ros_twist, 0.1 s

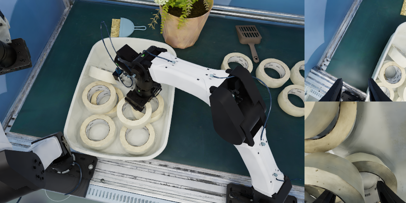R 244 106 55, 6 13 -99, 91 -42 0, 61. L 189 420 262, 43 23 -87, 49 -87 1, 42. Camera -117 -1 746, 47 9 -88, 19 -98 0

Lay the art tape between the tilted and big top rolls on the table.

right_twist: {linear: {x: 0.000, y: 0.000, z: 0.000}, angular: {x: 0.00, y: 0.00, z: 0.00}}
right_gripper: {position: 0.062}
left_twist: {linear: {x: 0.000, y: 0.000, z: 0.000}, angular: {x: 0.00, y: 0.00, z: 0.00}}
left_gripper: {position: 0.042}
